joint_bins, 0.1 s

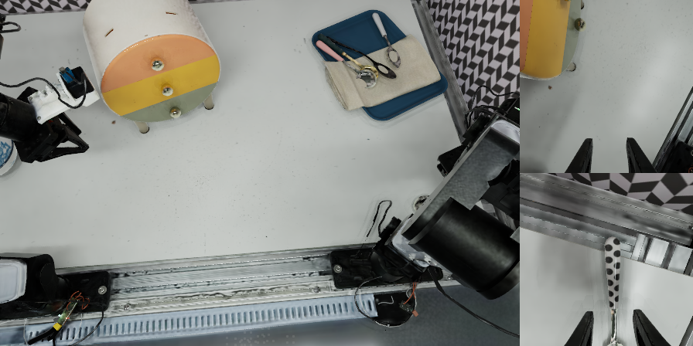R joints -47 71 31 -34 6 25, 141 -484 34, 9 -27 -96, -96 -29 -1, 39. L joints -7 68 63 -69 21 52, 224 217 185, 19 -39 -90, -89 -46 1, 31. Camera -109 -67 713, 42 -3 -91, -9 -100 -1

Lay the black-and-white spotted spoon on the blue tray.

129 130 126 131 129 130 109 128 128 128 128 128 128 86
